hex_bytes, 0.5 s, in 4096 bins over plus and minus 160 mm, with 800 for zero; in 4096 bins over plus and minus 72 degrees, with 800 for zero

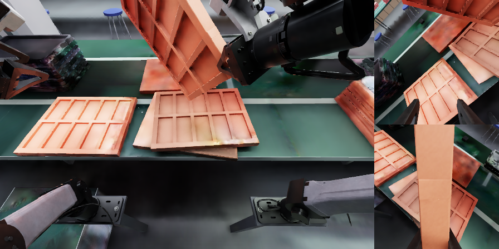R 79 169 291, -39 63 67, 76 -19 62, 24. L -314 165 278, 21 57 79, 73 45 -52, 50. Camera 551, -1 79 62, 100 1 0

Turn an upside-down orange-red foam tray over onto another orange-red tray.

954709935B247EC9FCFFF8008008007FF7FC800753
